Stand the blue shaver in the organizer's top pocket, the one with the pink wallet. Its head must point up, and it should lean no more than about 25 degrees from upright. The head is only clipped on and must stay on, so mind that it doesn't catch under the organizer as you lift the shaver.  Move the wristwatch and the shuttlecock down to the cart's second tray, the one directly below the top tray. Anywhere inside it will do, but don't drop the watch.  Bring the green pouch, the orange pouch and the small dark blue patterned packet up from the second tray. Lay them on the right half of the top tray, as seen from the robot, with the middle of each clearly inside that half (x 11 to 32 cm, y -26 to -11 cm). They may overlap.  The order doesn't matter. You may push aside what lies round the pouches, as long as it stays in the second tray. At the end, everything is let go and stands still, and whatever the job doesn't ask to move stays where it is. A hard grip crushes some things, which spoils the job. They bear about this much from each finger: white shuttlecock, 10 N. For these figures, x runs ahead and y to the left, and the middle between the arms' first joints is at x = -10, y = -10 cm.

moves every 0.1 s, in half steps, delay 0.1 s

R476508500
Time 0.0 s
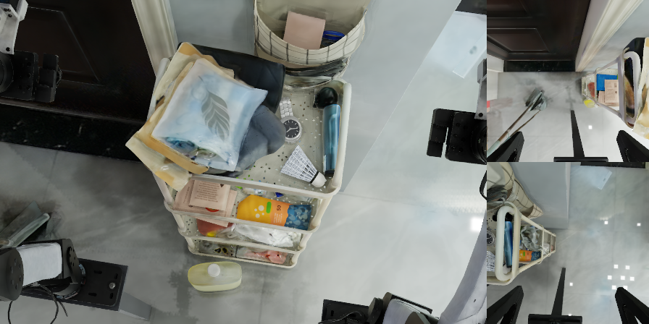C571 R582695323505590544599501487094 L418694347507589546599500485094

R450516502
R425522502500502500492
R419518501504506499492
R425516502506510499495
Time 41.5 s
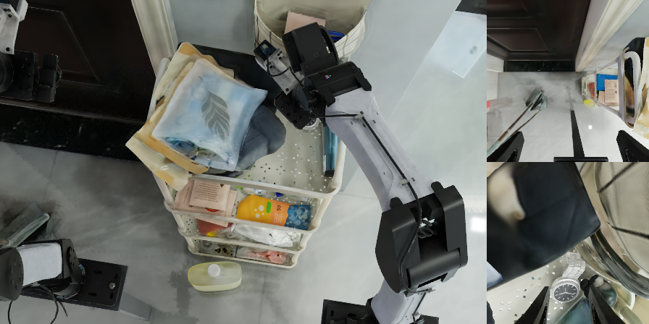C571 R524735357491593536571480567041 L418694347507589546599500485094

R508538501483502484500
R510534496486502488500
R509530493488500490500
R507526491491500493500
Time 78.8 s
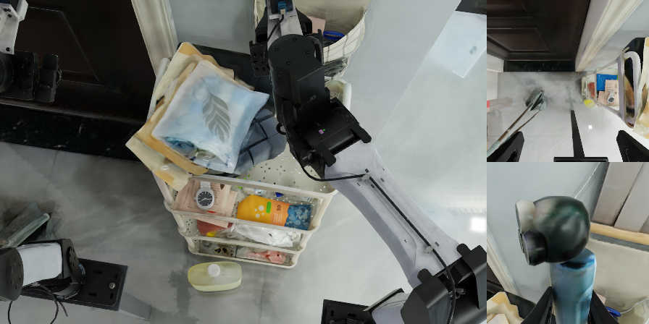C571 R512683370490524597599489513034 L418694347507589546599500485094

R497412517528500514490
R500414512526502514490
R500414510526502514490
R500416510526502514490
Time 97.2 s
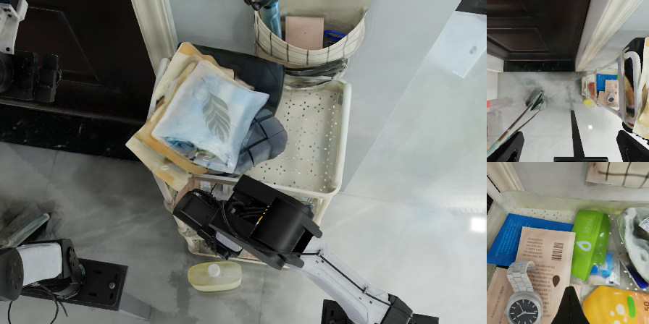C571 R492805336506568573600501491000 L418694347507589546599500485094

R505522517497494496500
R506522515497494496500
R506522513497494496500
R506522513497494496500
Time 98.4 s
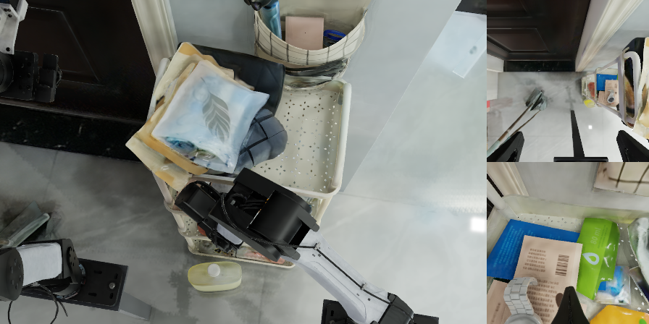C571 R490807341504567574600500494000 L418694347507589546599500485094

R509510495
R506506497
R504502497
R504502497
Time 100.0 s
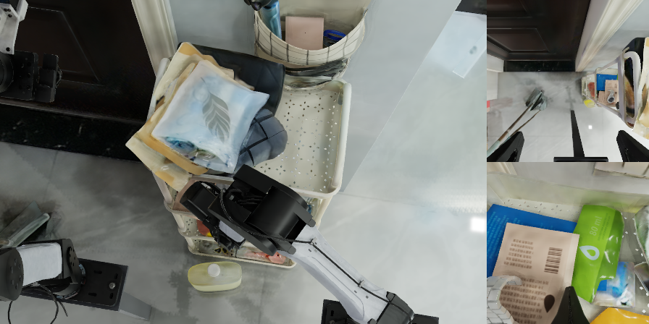C571 R492814341504571570600499495000 L418694347507589546599500485094

R492518499494496501500
R495522495492496499500
R498526490491496497500
R500528488490496498500
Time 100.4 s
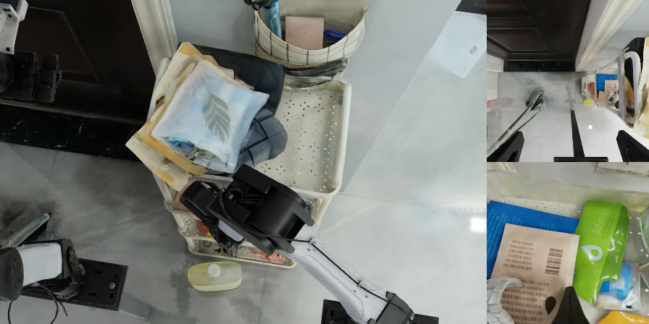C571 R492815342504571570600499495000 L418694347507589546599500485094

R502532486489496496500
R502530486489496496500
R504530485489496496500
R504528485489496496500
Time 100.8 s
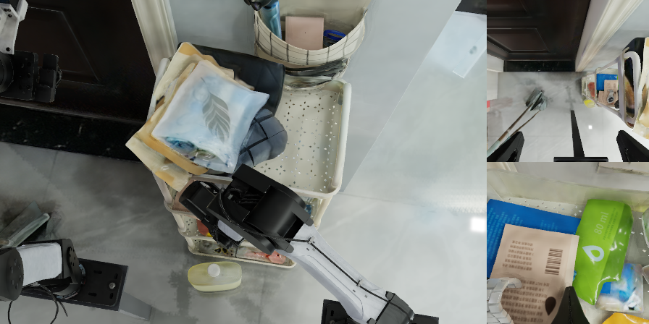C571 R491815342504571570600499495000 L418694347507589546599500485094

R504528485489496496500
R503528483489496496500
R504528485489496496500
R504528485489496496500
R503528483489496496500
R503528483489496496500
R503528483489496496500
R503528483489496496500
R504528485489496496500
R503528483489496496500
R503528483489496496500
R504528485489496496500
R492524485488494500500
R480518487490490502500
R470514489490488504500
R458510490491486505500
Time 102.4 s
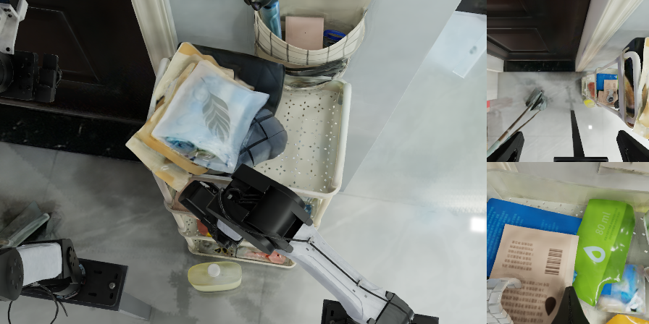C571 R491816342503571570600499496000 L418694347507589546599500485094

R452512491491488505500
R444512491491490505500
R446510490492492501500
R442510491492492501500
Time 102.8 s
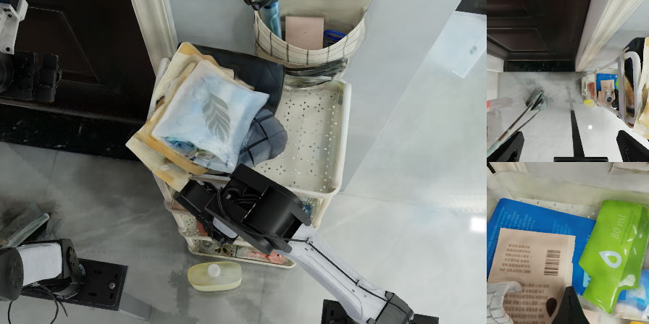C571 R486816344501572570600501498000 L418694347507589546599500485094

R455512487492494503500
R475514482492494501500
R488516478490496502500
R488516478490496500500
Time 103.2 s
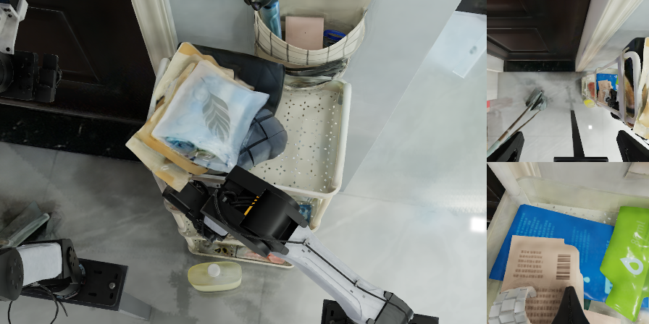C571 R481815345499571570600502499000 L418694347507589546599500485094

R498504484493498497500
R507492493497500494500
R507478495
R508464497499500494500
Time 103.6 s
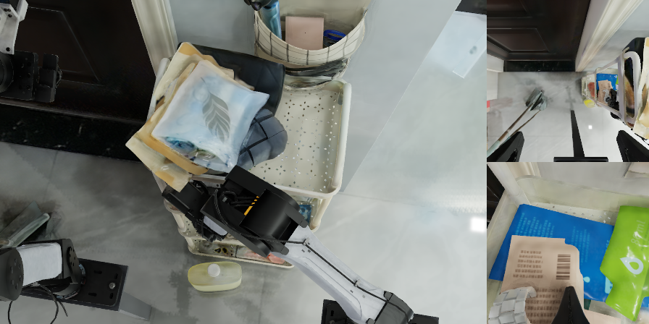C571 R481815345500572570600502499000 L418694347507589546599500485094

R506454499
R505442503
R497446509
R492448513
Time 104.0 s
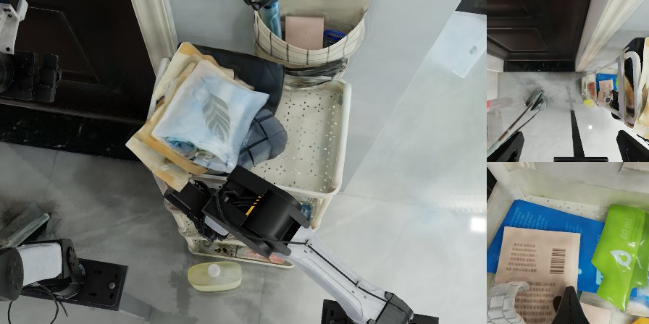C571 R484815343502574567600498499000 L418694347507589546599500485094

R499450520511508506516
R514452522517516507516
R534454525524526510540
R543454528530532513532
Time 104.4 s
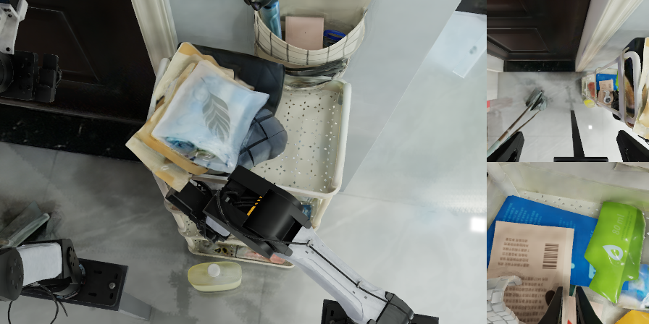C571 R486815342504575566600497497021 L418694347507589546599500485094

R537454531528532514518
R534456533528530514531
R532456535528530512530
R534460533528528510516
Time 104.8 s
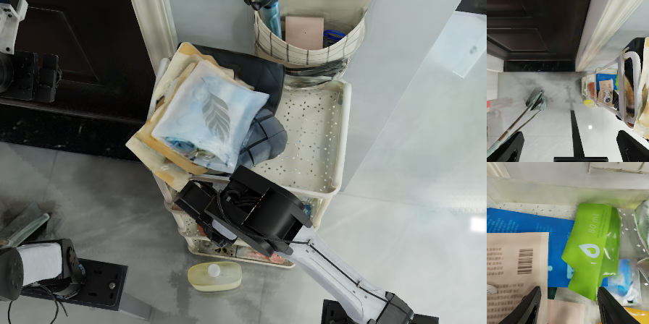C571 R492814342509570570599500486066 L418694347507589546599500485094

R531464530526526508500
R530466526523522506500
R526470522521518505500
R525474520519518503513
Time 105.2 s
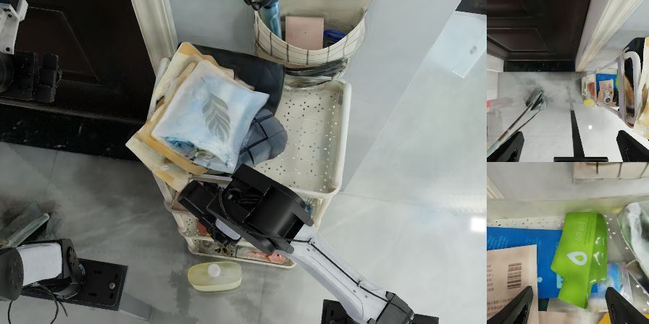C571 R495813344513567573598505479075 L418694347507589546599500485094

R526474522521518503513
R527476520521518503508
R527476520519518503500
R523476519516516501500
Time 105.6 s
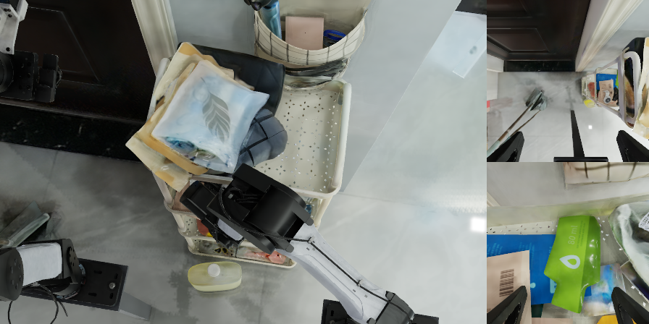C571 R497813344515564575596507475087 L418694347507589546599500485094

R517474518514512502500
R513474518514510502500
R513476516514510500500
R513474516514510500500
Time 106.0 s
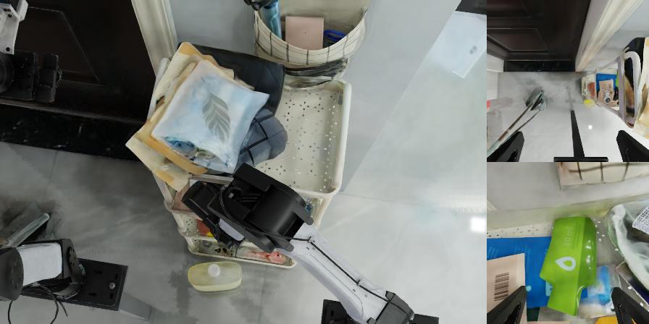C571 R498813344516564575596508473087 L418694347507589546599500485094

R513476516512510500500
R510478515510508500500
R506482511508506501500
R501486508506502501500
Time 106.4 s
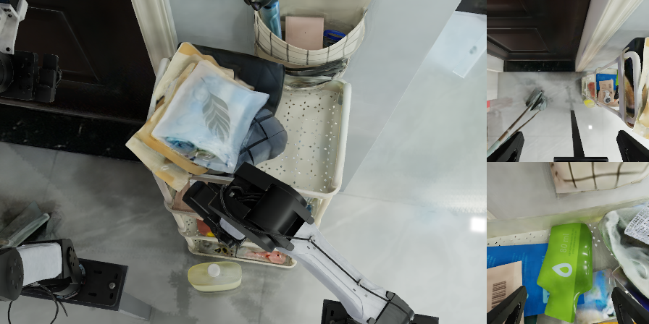C571 R500811346519561577595509470087 L418694347507589546599500485094

R497488505
R494492503
R492492503
R492494503
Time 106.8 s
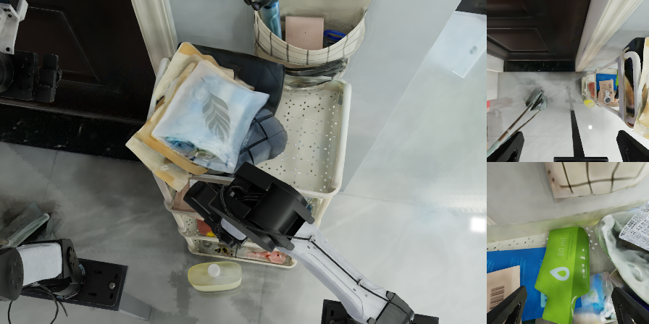C571 R501811346520559578595509469087 L418694347507589546599500485094

R492494503
R492494503
R492494503
R492494503
R494494503
R494494503
R496498501
hold
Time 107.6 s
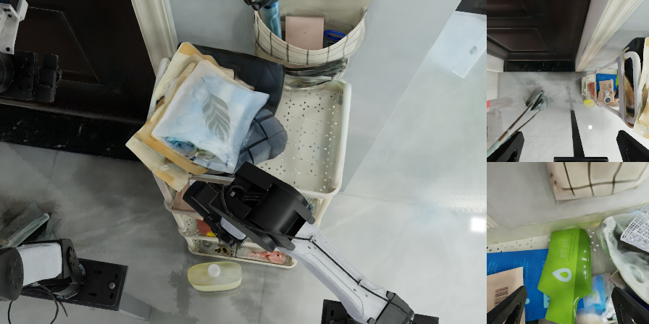C571 R500810346520559579595510469087 L418694347507589546599500485094

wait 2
R492510499
R488518500500500498500
R490518502
R499522496
R514530486497500492500
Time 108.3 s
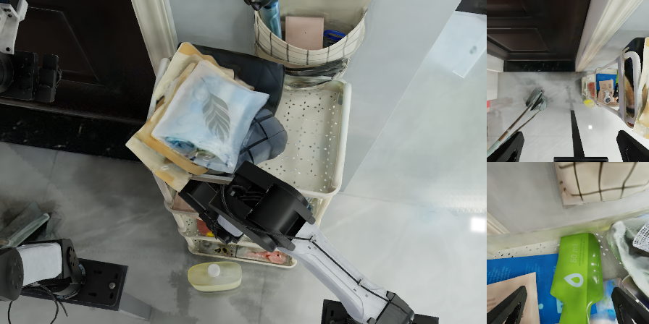C571 R497808349518557580594513469087 L418694347507589546599500485094

R518530483495500493500
R518546487495502493500
R519562489495500493500
R517564491495500493500
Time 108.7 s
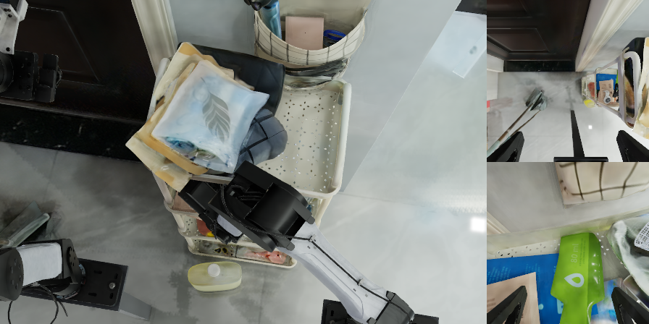C571 R498810349518558580594512469087 L418694347507589546599500485094

R514554496497500494500
R508542501
R504540501498500498500
R508536499
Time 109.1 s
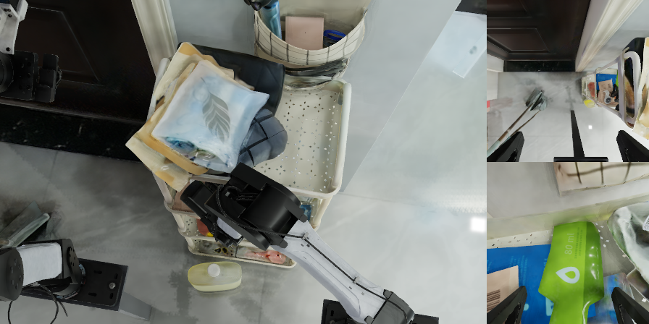C571 R498816348519558579595510469087 L418694347507589546599500485094

R511530494
R515528492495500497500
R515528492495500495500
R515528492495500495494
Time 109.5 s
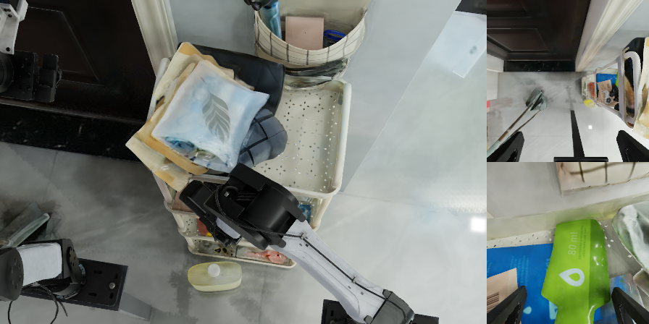C571 R497817349519558579595511469087 L418694347507589546599500485094

R515528492493500495494
R517524489493498495491
R515520490493498495495
R514518488493498495500
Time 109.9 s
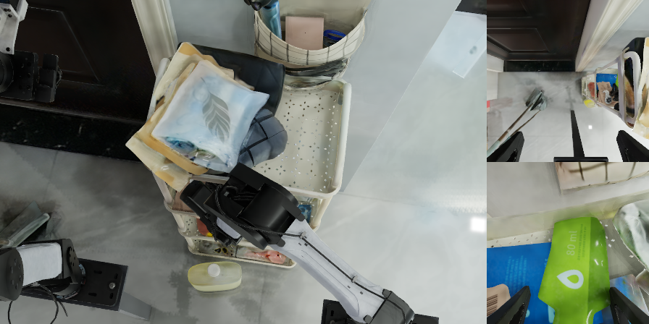C571 R498818349519557580594512469079 L418694347507589546599500485094

R510516488493498495500
R510516488493498495500
R510514488493498495500
R508512489493498495494
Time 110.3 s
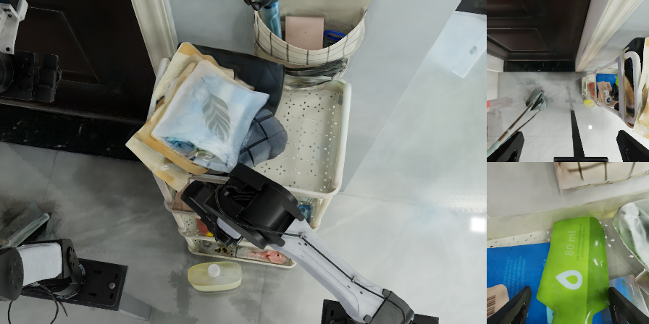C571 R498818349519557580594512469078 L418694347507589546599500485094

R508512489493498495494
R509512491493498495488
R507512491495498497488
R507510491495498497488
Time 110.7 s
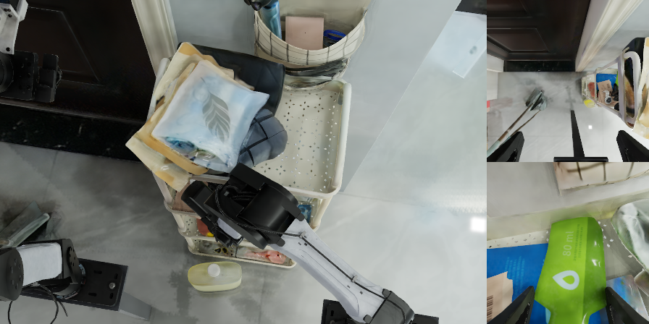C571 R498818349519557580594512469070 L418694347507589546599500485094

R507510491495498497488
R502498490495500497488
R498488486498500498488
R495474481498500498494
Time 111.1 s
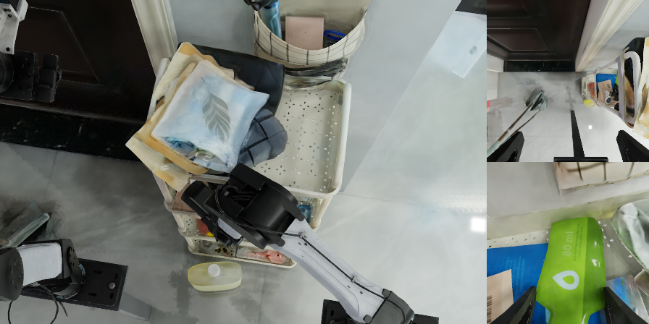C571 R498818349519557580594512469067 L418694347507589546599500485094

R494462477500500498494
R485448470500502500494
R473436468505502503504
R461424468507502507500
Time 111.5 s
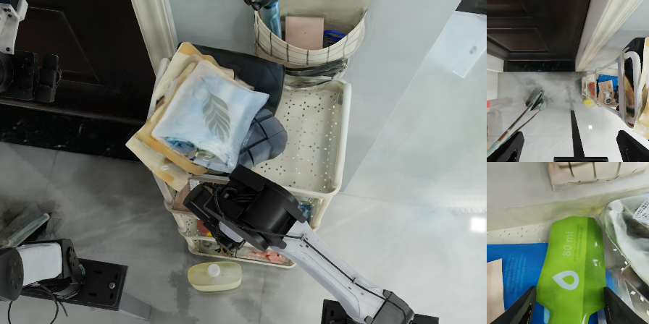C571 R501817344521560577595506469067 L418694347507589546599500485094

R453412473510502511500
R447406486515504516500
R441400499520506521500
R440406519526508524500
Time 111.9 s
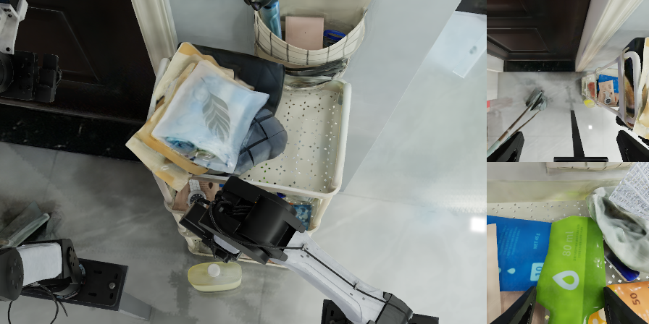C571 R502815334524565572596495472067 L418694347507589546599500485094

R440412532529510528500
R443418539531510530500
R442420543531510530500
R440418544531508530500
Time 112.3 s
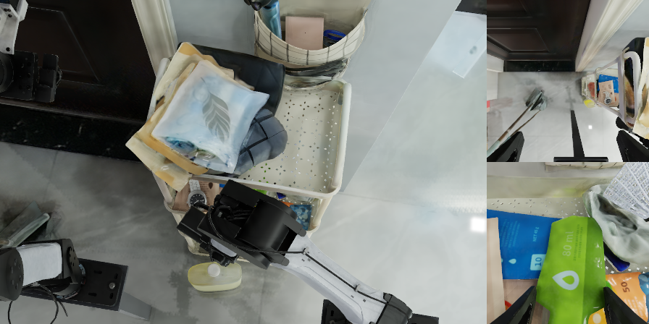C571 R502814331526565571596493472067 L418694347507589546599500485094

R438418546531508530500
R442422543531506528500
R451436538528506522500
R470458527520504513500
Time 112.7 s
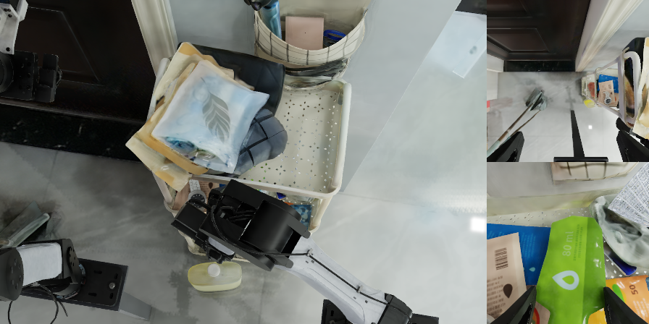C571 R497808334522562575595503470067 L418694347507589546599500485094

R488480514511502506500
R501494504
hold
R506502499
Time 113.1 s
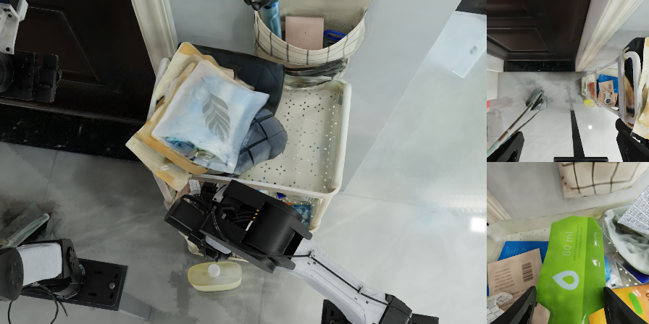C571 R494803337520558579594511469067 L418694347507589546599500485094

R506504497
R506504497
R504504497
hold
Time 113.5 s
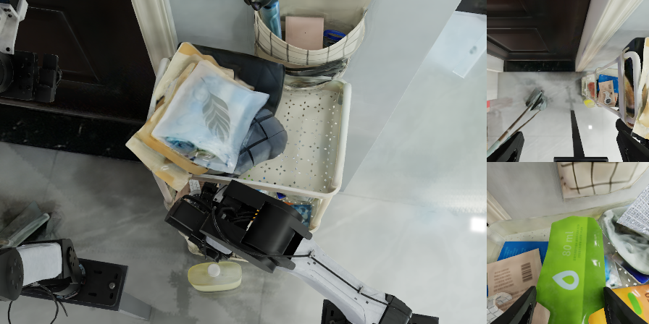C571 R494804337520558579594510469067 L418694347507589546599500485094

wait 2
R503494481493494495500
R504486461487488494500
R504476437480480491500
R498472419474474492500
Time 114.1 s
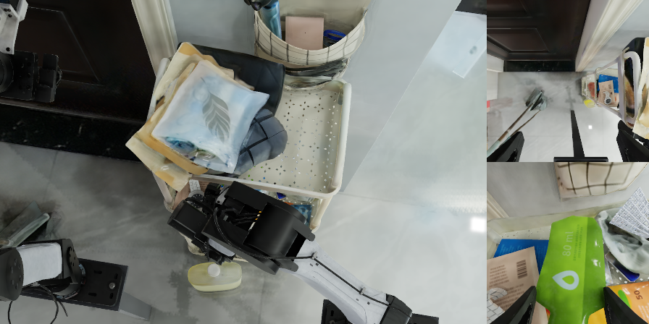C571 R496802334520559578595507471067 L418694347507589546599500485094

R495480428476476492500
R504490424477480494500
R514496421477484494500
R523496413477486494500
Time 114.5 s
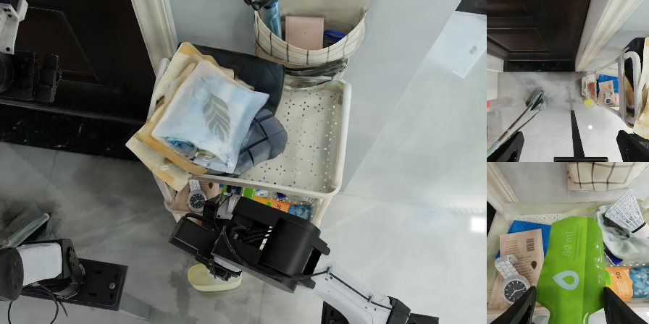C571 R496796324513564576598503481067 L418694347507589546599500485094

R524492409479490497500
R524492409480494501500
R530494406480496501500
R526500431484500500500
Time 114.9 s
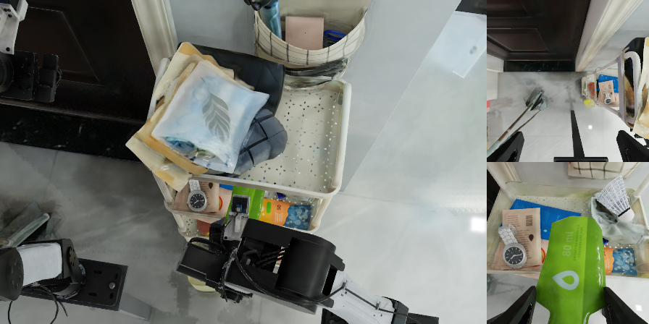C571 R499792311508569572599500489067 L418694347507589546599500485094

R530500431484500499500
R533498426484502499500
R541492411482500499500
R532496430484500499500
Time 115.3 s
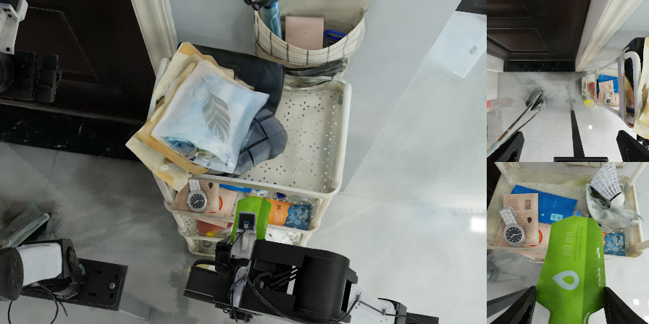C571 R501789300505573568600501492067 L418694347507589546599500485094

R539478427483502497500
R548460416483504493500
R552424419484504490500
R554402433486506486500
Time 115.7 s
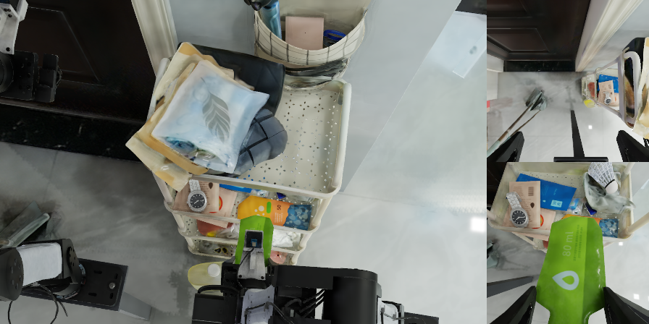C571 R503783289500576565600504495067 L418694347507589546599500485094

R561390462491510479500
R559384479494512473500
R556378485495510470500
R557374489495508468500
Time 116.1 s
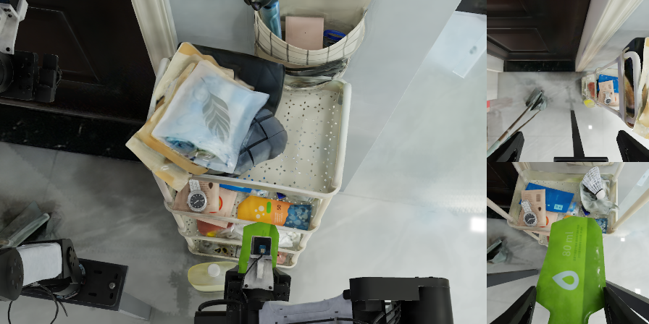C571 R505763284500578563600506493067 L418694347507589546599500485094

R561370488495508466500
R561366488495508466500
R561364490495506466500
R564364492497506466500
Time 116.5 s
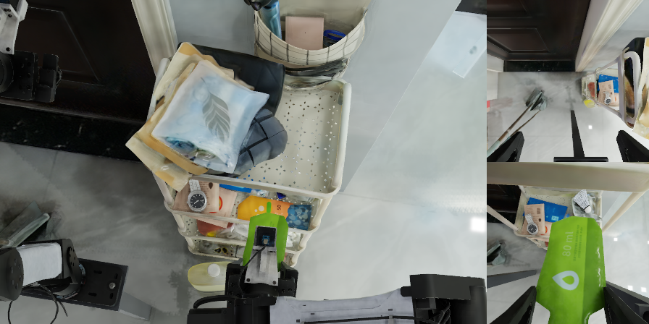C571 R507742283505578562600501491067 L418694347507589546599500485094

R569372514497506466500
R574380535496508464500
R574418559497506466500
R570450574497502466500
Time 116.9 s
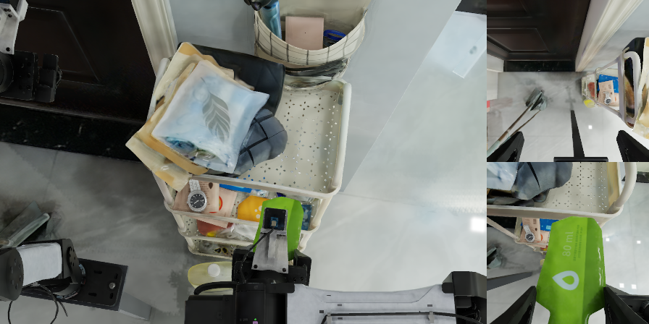C571 R512722287511578562599496487067 L418694347507589546599500485094

R561474578497498468500
R537484553498494474500
R523494555499490480500
R516500566500490484500
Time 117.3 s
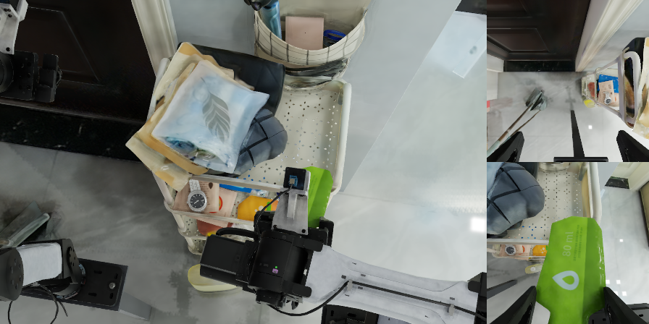C571 R521717297522577560597485483067 L418694347507589546599500485094

R523506583502494486500
R516506562502494488500
R510516561500492488500
R509522567500492490500
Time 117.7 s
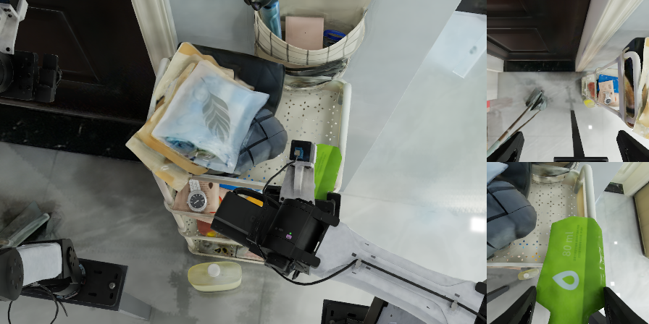C571 R525718308525576560597481483067 L418694347507589546599500485094

R516526574500496490500
R508546564501494492500
R498562549499492494500
R491554532499492494500
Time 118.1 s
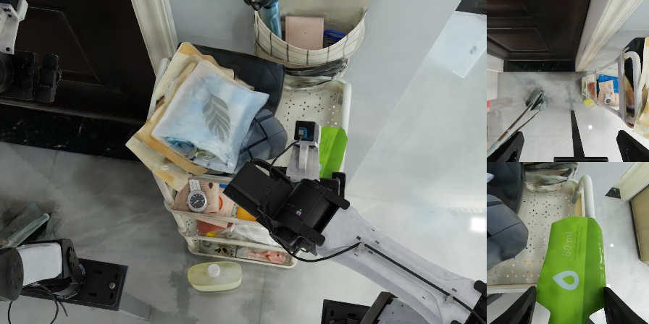C571 R529722317528574561596477484067 L418694347507589546599500485094

R490558524495496497500
R489560520494498499500
R494558515492498499500
R498554512490500500500
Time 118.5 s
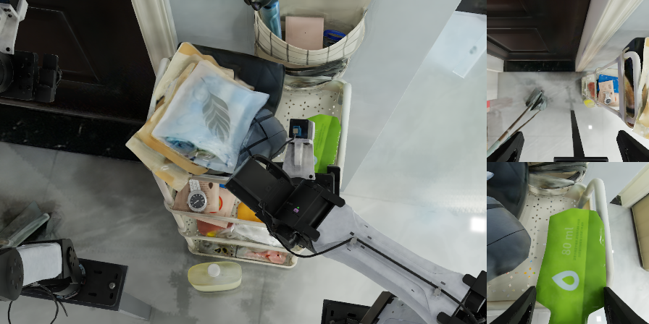C571 R528728321527572564596477486068 L418694347507589546599500485094

R498548514490500500500
R496536513494500499500
R494536511494500501500
R494534511494500501500
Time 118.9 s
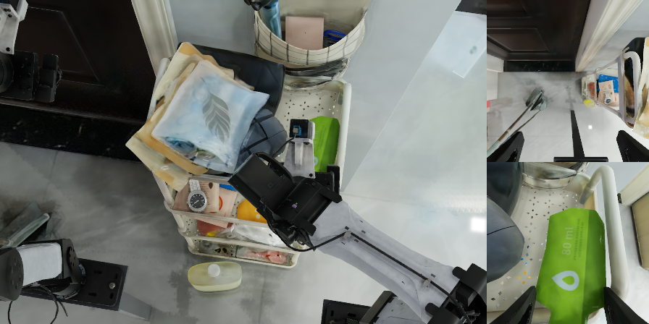C571 R529733323528573563596475486068 L418694347507589546599500485094

R494534513494500501500
R493530509494500501500
R493530509492500501500
R493532509492500501500
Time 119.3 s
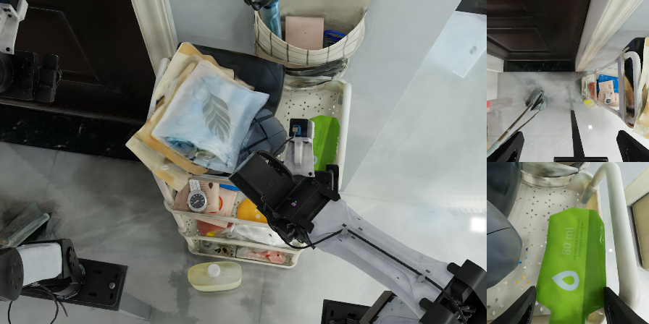C571 R529735324528572563596475485068 L418694347507589546599500485094

R494534511492500501500
R493536509492498501500
R493530505494498501500
R492524503494498501500
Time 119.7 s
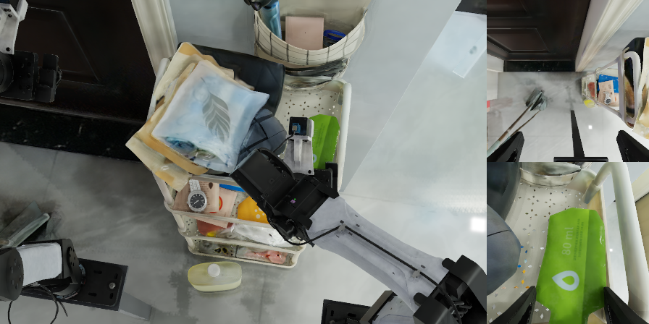C571 R529737326528573563596475485068 L418694347507589546599500485094

R494520501494500501500
R494520501492500501500
R494520501492500501500
R494520501492500501500
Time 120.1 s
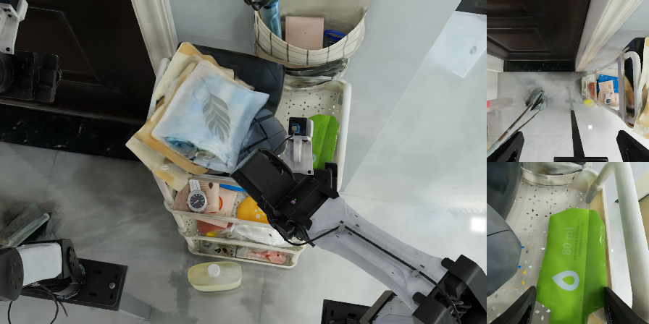C571 R529738326528573563596476486068 L418694347507589546599500485094

R494516501
R496508501
R498504498
R498504498
